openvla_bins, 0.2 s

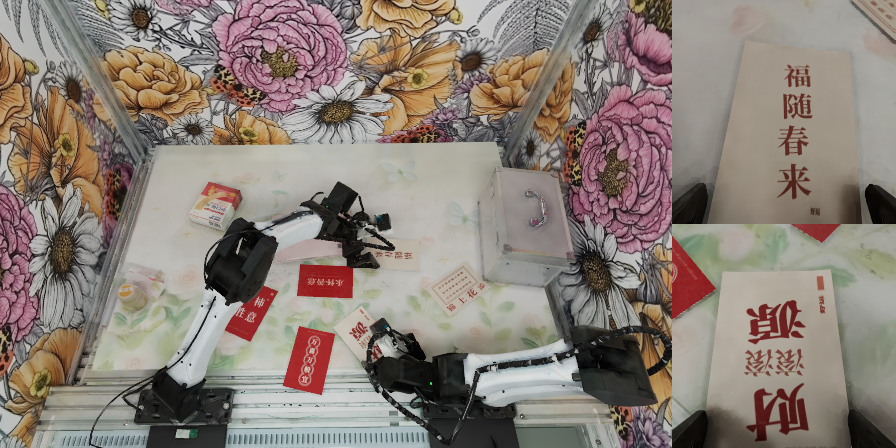R 103 299 937, -43 -4 90, 80 -48 36, 90. L 101 67 1087, 71 42 56, 0 80 -60, 94. Camera 966, 0 -54 -84

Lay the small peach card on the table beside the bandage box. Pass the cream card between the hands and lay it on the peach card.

130 126 125 128 130 127 229 128 127 128 128 129 127 255
